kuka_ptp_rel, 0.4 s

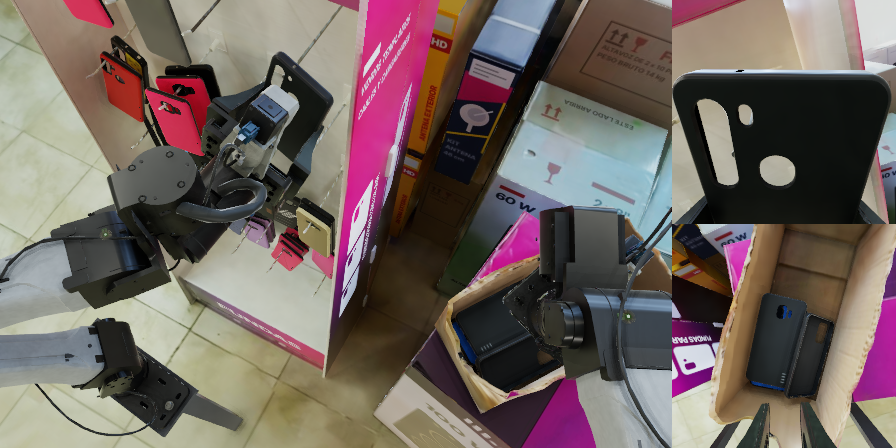R joints 30 97 97 -71 14 46, 346 -158 214, 40 -6 -92, -30 -95 -7, 22. L joints -32 56 48 7 -32 19, 336 204 359, 100 0 -1, -1 -94 -33, 75. Camera 65 -33 809, 37 24 -90, 54 -84 0

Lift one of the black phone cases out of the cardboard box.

R: PTP_REL {A1 -2.03, A2 7.20, A3 3.45, A4 -3.45, A5 -2.01, A6 3.33}
R: GRIP(20.5)
L: PTP_REL {A1 -0.08, A2 0.02, A3 -0.09, A4 0.11, A5 -0.08, A6 -0.02}
L: GRIP(60.8)
